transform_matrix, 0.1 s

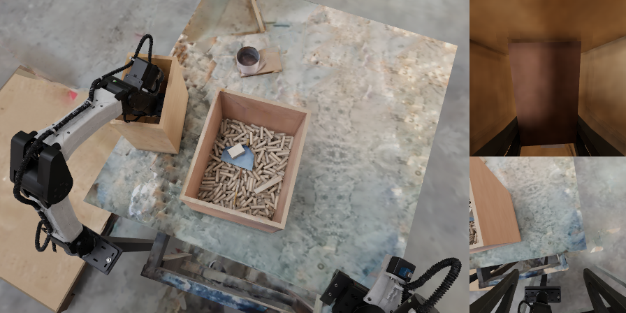R 271 -341 316, 48 0 -88, -1 -100 0, 94. L 462 324 86, 32 4 -95, 40 -91 10, 60. Camera 219 -90 942, 25 14 -96, 50 -87 0
right matrix: 0.879 -0.009 0.476 0.271 -0.008 -1.000 -0.003 -0.341 0.476 -0.002 -0.879 0.316; gripper: 0.094
left matrix: 0.860 0.396 0.321 0.462 0.406 -0.913 0.038 0.324 0.308 0.098 -0.946 0.086; gripper: 0.060

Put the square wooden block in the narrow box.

left matrix: 0.885 0.376 0.276 0.456 0.388 -0.922 0.011 0.318 0.258 0.098 -0.961 0.051; gripper: 0.075
